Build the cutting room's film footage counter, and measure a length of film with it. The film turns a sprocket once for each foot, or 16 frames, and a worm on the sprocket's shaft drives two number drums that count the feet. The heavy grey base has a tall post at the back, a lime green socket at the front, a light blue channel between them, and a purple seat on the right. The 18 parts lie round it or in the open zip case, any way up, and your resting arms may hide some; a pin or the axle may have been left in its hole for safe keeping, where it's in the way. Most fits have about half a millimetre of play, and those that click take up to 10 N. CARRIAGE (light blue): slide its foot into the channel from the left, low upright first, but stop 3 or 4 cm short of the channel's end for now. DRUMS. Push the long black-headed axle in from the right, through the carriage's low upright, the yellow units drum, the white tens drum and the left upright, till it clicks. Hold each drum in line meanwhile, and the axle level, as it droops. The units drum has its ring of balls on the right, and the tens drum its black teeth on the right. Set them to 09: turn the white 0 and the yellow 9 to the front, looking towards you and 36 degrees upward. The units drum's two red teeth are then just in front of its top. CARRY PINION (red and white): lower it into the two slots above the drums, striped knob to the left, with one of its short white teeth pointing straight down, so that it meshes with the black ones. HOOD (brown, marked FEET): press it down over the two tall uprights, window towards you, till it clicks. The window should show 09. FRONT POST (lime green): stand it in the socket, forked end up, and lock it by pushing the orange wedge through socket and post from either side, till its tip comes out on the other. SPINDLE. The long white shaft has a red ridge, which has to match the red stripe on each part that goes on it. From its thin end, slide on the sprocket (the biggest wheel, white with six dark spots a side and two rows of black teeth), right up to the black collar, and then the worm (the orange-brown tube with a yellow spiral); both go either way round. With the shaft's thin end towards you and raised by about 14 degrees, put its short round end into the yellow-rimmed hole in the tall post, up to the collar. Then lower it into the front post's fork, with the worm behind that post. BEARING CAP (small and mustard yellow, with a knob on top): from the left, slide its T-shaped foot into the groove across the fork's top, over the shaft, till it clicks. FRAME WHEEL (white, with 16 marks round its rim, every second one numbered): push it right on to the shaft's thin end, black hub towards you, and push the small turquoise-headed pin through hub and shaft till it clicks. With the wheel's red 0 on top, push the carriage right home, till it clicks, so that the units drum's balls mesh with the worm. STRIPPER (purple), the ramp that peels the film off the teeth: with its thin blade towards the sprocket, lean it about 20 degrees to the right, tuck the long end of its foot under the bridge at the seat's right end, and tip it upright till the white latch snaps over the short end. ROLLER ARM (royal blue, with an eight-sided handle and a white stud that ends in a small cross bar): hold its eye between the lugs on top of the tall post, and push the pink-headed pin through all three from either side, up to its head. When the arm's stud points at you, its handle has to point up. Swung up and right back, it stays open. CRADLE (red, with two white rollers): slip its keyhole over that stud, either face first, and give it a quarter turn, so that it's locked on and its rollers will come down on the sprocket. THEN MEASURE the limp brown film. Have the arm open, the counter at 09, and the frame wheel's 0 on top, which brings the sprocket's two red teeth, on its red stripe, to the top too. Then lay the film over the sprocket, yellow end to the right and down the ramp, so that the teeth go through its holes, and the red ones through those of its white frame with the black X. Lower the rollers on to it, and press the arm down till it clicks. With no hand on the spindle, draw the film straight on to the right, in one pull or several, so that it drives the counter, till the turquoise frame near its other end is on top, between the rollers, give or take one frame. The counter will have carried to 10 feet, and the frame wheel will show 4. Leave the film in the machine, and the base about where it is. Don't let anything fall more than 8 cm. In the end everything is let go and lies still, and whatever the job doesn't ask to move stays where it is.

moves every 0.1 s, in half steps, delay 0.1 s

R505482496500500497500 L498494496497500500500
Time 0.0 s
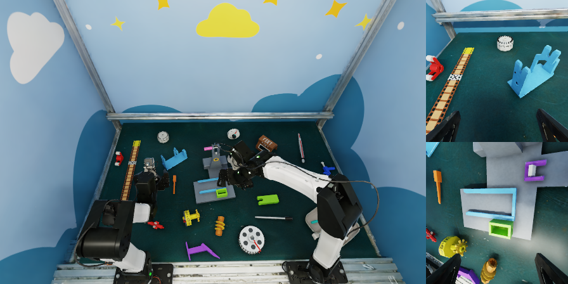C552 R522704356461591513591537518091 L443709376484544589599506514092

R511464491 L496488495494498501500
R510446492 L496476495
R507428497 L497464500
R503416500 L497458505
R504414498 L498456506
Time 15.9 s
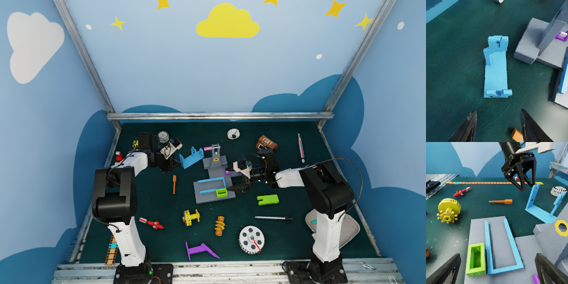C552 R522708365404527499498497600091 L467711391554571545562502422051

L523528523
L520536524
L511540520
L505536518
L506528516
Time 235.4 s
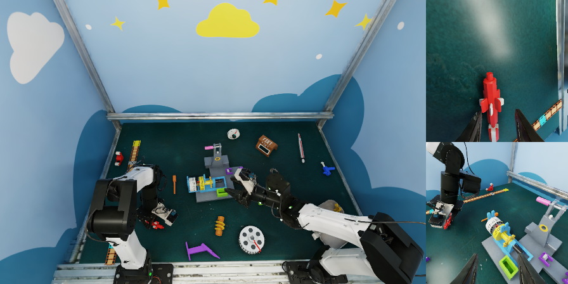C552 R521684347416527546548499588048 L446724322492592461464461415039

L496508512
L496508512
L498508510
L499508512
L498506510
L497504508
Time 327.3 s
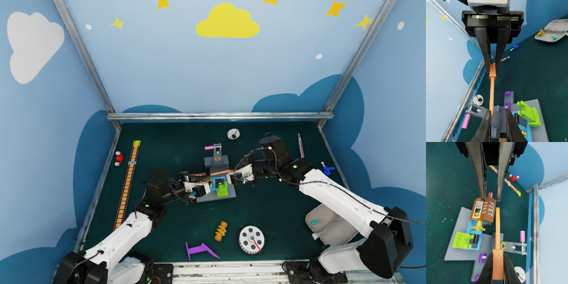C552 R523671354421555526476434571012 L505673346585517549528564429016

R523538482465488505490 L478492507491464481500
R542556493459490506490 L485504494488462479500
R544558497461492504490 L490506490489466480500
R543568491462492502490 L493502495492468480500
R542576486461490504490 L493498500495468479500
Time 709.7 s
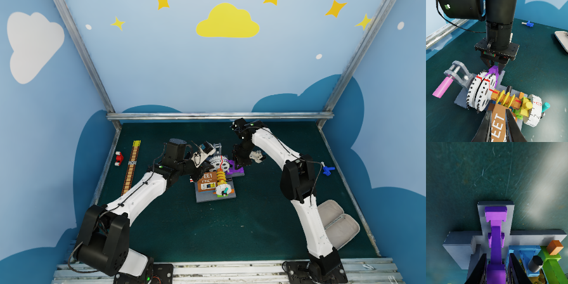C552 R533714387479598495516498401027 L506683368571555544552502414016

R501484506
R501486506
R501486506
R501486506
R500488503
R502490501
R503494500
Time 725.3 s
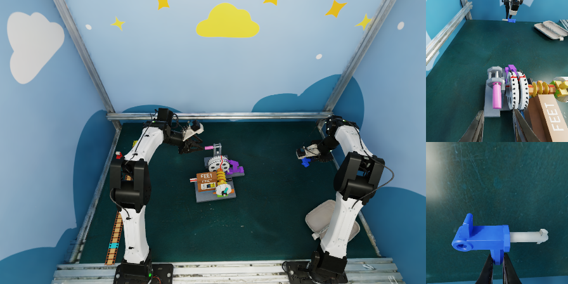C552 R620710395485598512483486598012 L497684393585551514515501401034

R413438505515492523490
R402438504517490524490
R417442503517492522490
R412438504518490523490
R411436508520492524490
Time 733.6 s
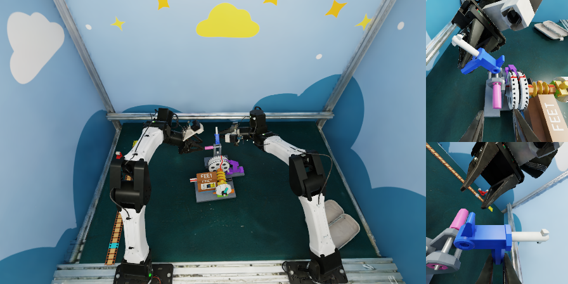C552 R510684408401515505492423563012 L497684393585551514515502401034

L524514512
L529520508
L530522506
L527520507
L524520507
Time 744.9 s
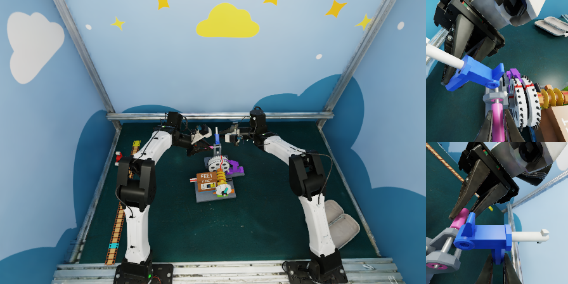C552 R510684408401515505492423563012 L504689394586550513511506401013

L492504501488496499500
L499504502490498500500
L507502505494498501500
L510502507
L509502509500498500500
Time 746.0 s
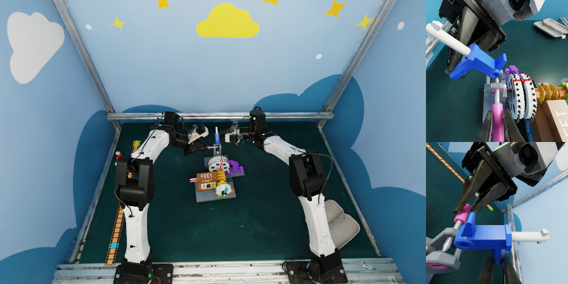C552 R510684408401515505492423563012 L502690394586549512512502401013

L504504508511496505500
L504502508511496505500
L501502508510496507500
L501502506507496507500
L500504503507496507500
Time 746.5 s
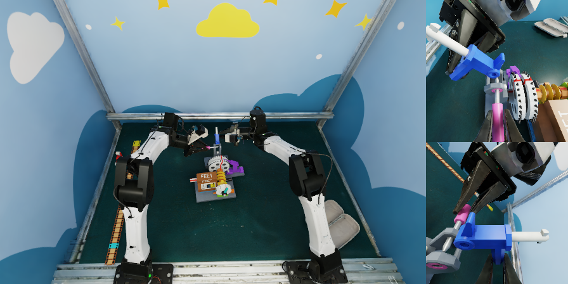C552 R510684408401515505492423563012 L502690394586549513512506401013

L499504504505496506500
L498506503501496506500
L499506502497496505500
L499506502495496504500
L499506502495496504500
L497506500492496504500
L496504502492496504500
L497504505492496504500
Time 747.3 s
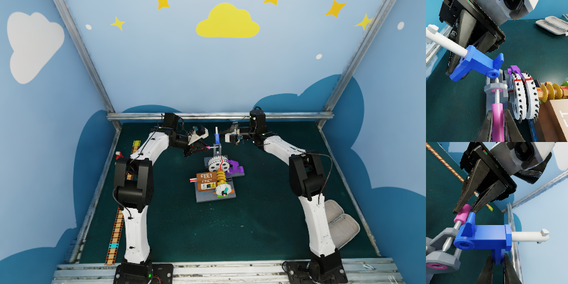C552 R510684408401515505492423563012 L502690394586550515512507401013

L497504505493498503500
L499506504494498501500
L499506504
L501506506
L501506506
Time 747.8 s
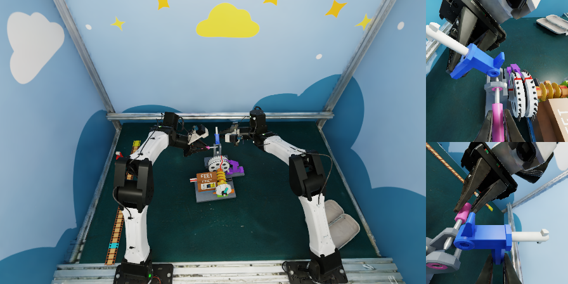C552 R510684408401515505492423563012 L501689393585551514513506401013

L501506506
L501506506
L499506504
L499504504
L499504504
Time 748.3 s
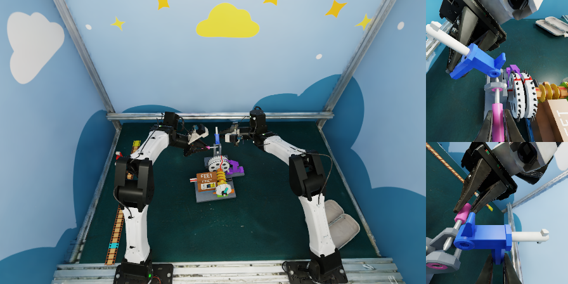C552 R510684408401515505492423563012 L502690394585551513513504401013

L499504504
L499504504
L498504503
L494504501
L490504498499500502500
L486502495
L481502492
L476502493
L470502494
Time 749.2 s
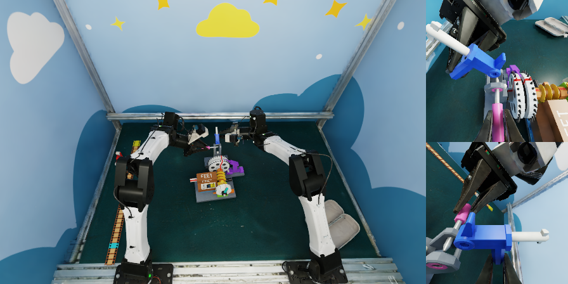C552 R510684408401515505492423563012 L502690394585550513513504401013

L470502494
L475500494
L479500495
L483498496
L485498494
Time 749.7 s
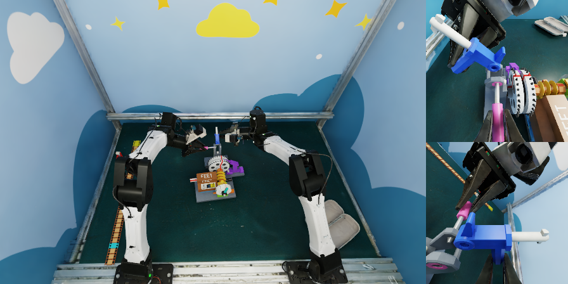C552 R510684408401515505492423563012 L500690393586550513513504401013

L486498495
L486498495
L486498495
L491498496
L495498497
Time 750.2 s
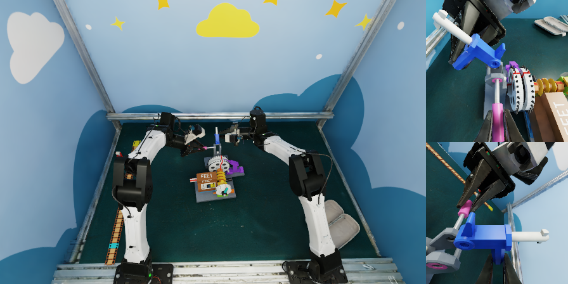C552 R510684408401515505492423563012 L497690393585551513514502401013

L504494498
L517484493503506492500
L522480489502508490500
L521478491502508490500
L519480491502506490500
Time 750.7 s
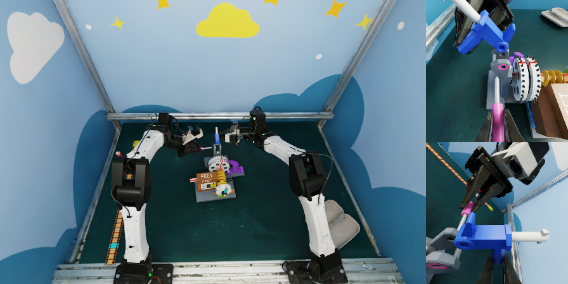C552 R510684408401515505492423563012 L495693394582555515517503401013

L517480493502506490500
L513484495501504491500
L508488496
L504492498
L500496500
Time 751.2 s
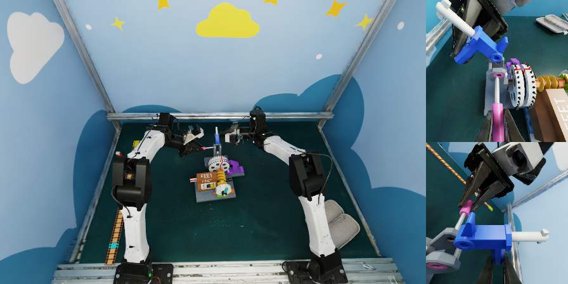C552 R510684408401515505492423563012 L497691393585552513514503401013

L500494500
L500494500
L500496500
L496494495499500502500
L493492493
L487492494499498504500
L481490492
L481490492
L485494494
L486496495
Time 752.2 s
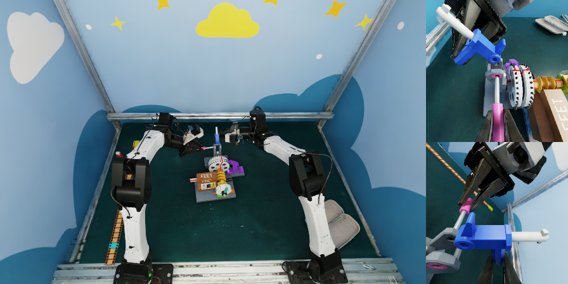C552 R510684408401515505492423563012 L497690393585551513514502401013

L486498495
L485498497
L487498498
L487498498
L489498502
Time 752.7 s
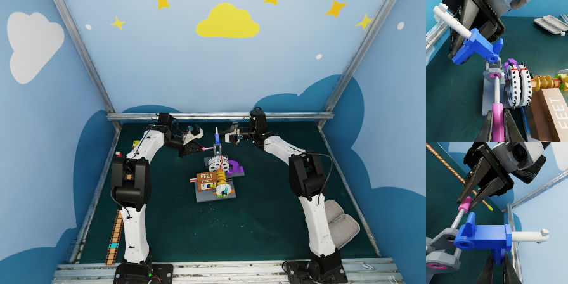C552 R510684408401515505492423563012 L496690392585552513514501401013

L492498501
L496500502
hold
hold
hold
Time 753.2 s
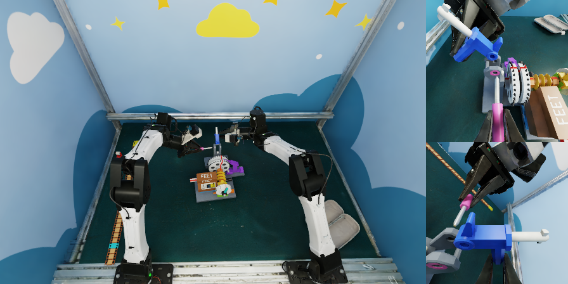C552 R510684408401515505492423563012 L495690392584553513514502401013

hold
hold
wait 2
R500502497503498500490
R500502497507498500490
R499508494507496500490
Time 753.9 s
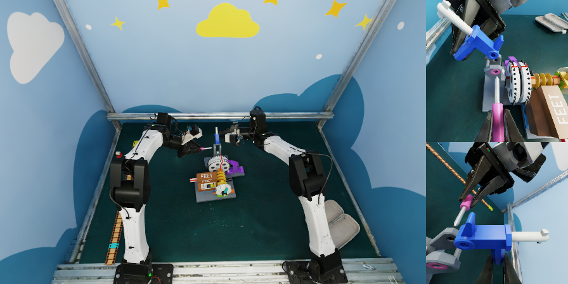C552 R510684408401515505491422562012 L495690392584553513515502401013

R499514494504496501490
R497514493
R499514494
R500514493
R500516493
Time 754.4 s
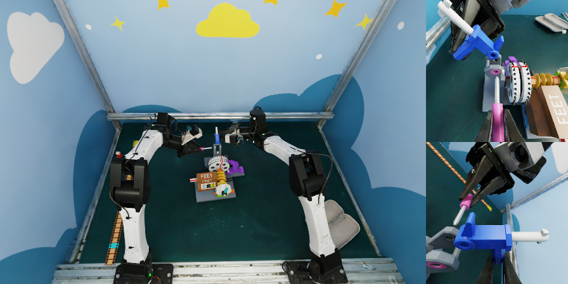C552 R510684409401515505491420560012 L495690392584553513515502401013

R499516492
R499516492
R500516493
R501512496
R500508497
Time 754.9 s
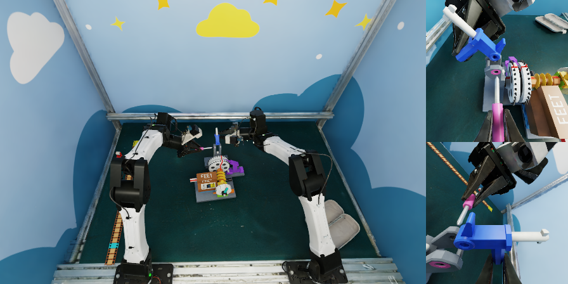C552 R510685408401514504491420560012 L495690392584553513515502401013

R498506499
R500508500
R500508500
R502506501
R500504500
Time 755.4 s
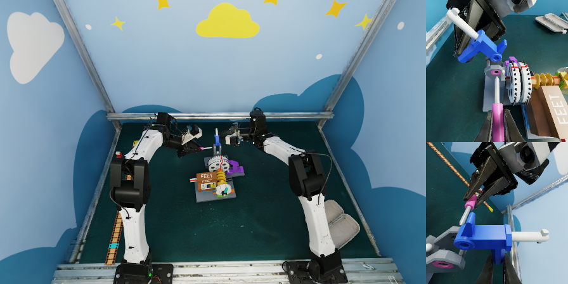C552 R510686408401514504491421560012 L495690392584553514515502401013

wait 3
R499504502
R497506500501502498490
R497512500
R499514502
R498516503
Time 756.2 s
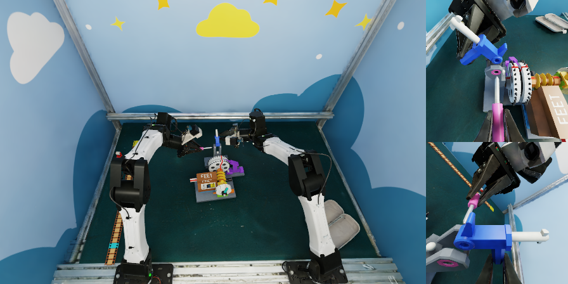C552 R510687407401515504490421560012 L495690392584553514515502401013

R499518504
R499514504
R498508503
R499502504
R499498504
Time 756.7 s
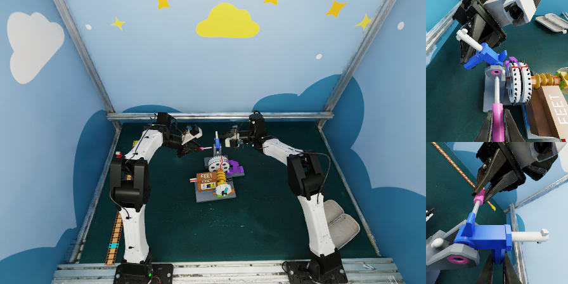C552 R510690407401515504490421561012 L495690392584553514515502401013

R499498504
R499500504
R499500504
R499500504
hold
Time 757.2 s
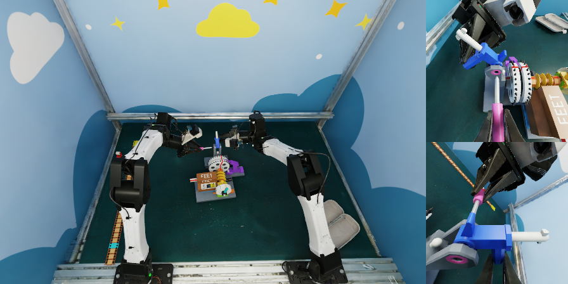C552 R510690408401515504491421560012 L495690392584553514515502401013

hold
hold
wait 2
R500504500
R502510501
R502514504497500500490
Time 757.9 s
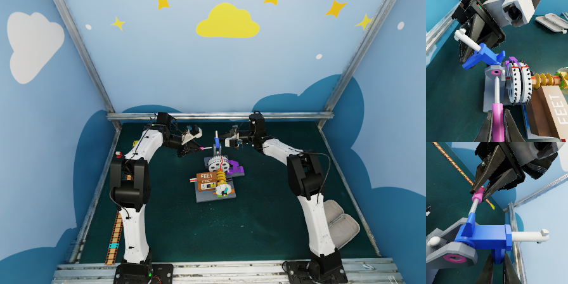C552 R510690408401515505491420560012 L495690392584553514515502401013

R503514502
R503510502
R503504502
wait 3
R500502500
hold
L500500500500498500508
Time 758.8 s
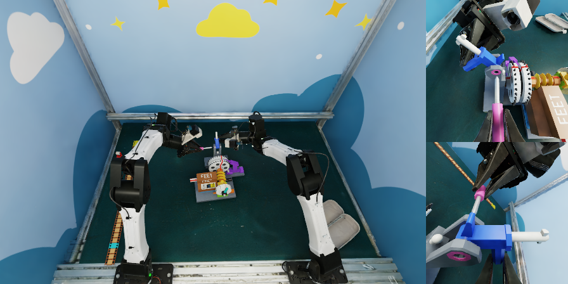C552 R510691408401515505491421560012 L495690392584553514515502401013

hold
hold
hold
L498504496
L501506496
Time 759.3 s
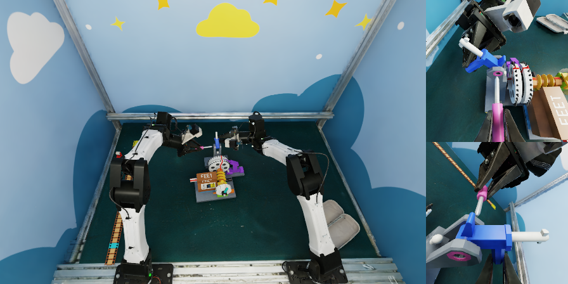C552 R510691408401515505491421561012 L495689393584552515515504401013

L501508496
L500506497
L498504499
hold
hold
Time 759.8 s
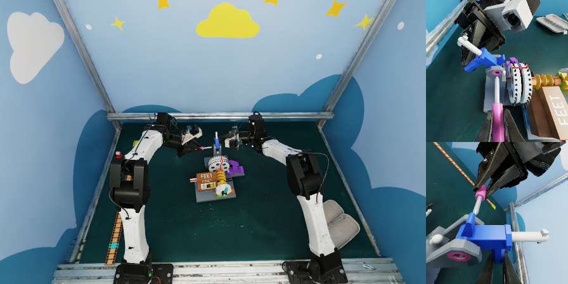C552 R510691408401515505491421561012 L495689392584553515515503401013

R501502498
R501502498500498500490
hold
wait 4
L503504500498498503500
L506506502497498508500
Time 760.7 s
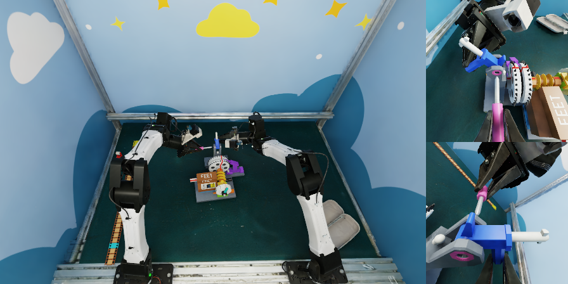C552 R510692408401515504491421561012 L495690392584553515516503401013

L508502503499498509500
L512498504500500507500
L512494504
L509492504
L505492506
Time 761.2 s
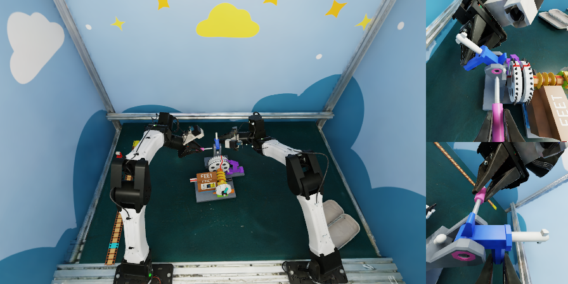C552 R510692408401515504490421561012 L495691392581556515516502401013

L504492505
L505492503
L505492503
L505494503
L505496503
